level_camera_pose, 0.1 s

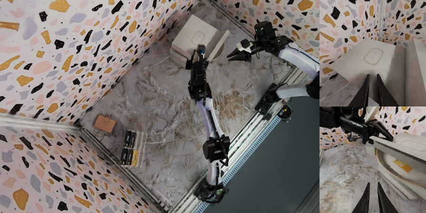R 359 954 407, -89 37 -27, -26 8 96, 17. L 185 931 426, 8 32 95, 100 0 -9, 16. Camera 1164, 0 99 16, 100 0 0
R590738352411537473474508596017 L546733357508532595600500491016

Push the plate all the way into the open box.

R588736354406514469471515594018 L546737356508536593600500491016
